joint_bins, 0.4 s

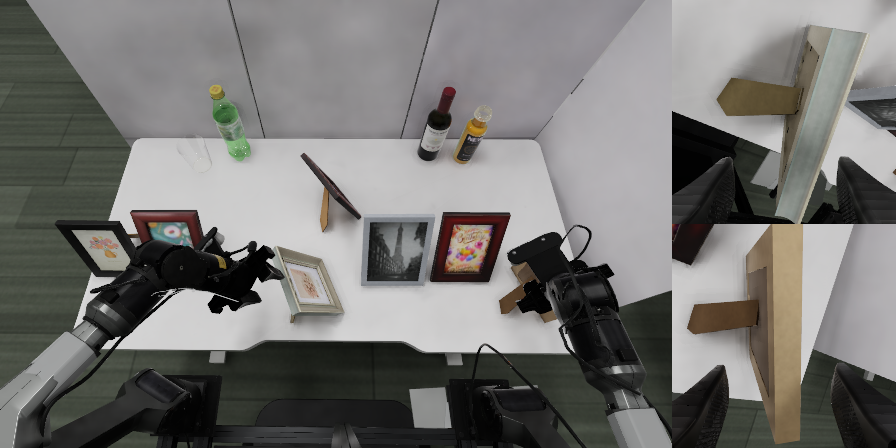R joints 4 57 -43 -29 65 -12, 202 -390 215, 34 -37 -86, 33 -81 48, 54. L joints -27 66 -48 -22 57 -55, 192 135 200, 13 -45 -88, 60 -67 43, 54. Camera 3 -5 848, 44 2 -90, 3 -100 -1

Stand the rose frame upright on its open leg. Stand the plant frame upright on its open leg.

129 128 128 128 128 128 145 118 129 127 136 121 153 144
